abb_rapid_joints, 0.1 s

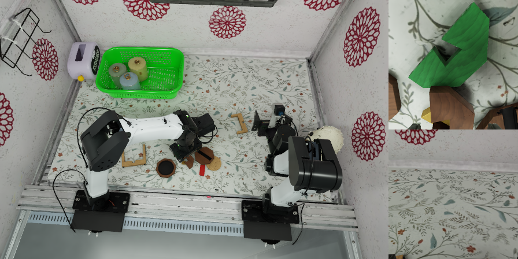R joints -3 91 9 71 -7 -1, 355 -304 118, 98 6 -18, 7 -100 1, 93. L joints -57 113 78 -56 0 -97, 195 8 41, 2 1 -100, 64 -77 1, 55. Camera -164 -44 912, 48 3 -88, 6 -100 0
T_ROB_R: MoveAbsJ [-3.2,91.4,9.1,71.0,-6.9,-1.2], vmax, fine, tool0;
T_ROB_R: g_MoveTo 93.4;
T_ROB_L: MoveAbsJ [-56.7,112.8,78.2,-56.2,-0.4,-96.5], vmax, fine, tool0;
T_ROB_L: g_MoveTo 55.3;

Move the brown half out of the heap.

T_ROB_L: MoveAbsJ [-56.7,113.0,76.9,-54.8,0.0,-96.5], vmax, fine, tool0;
T_ROB_L: g_MoveTo 55.7;
